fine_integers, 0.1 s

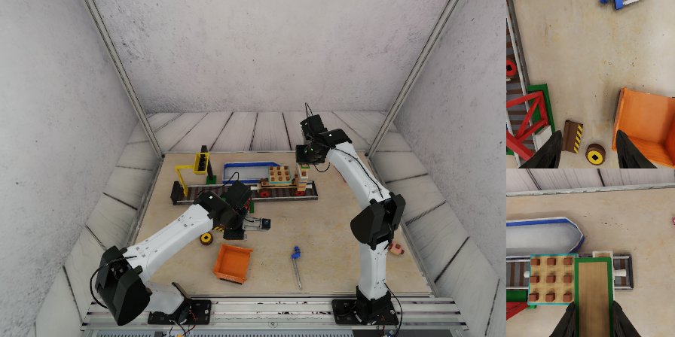R 481 -138 242, 52 7 -85, 3 -100 -7, 31. L 220 93 166, 19 -29 -94, -97 8 -22, 52. Camera -125 54 880, 66 1 -75, 0 -100 -1
48131,-13845,24169,-29514,-181,-8347,3053,22046,9319,16555,20249,-22728,5329,5200

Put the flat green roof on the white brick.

49586,-14617,21723,-30034,-466,-8824,0,19350,12587,12264,19813,-24391,104,5254
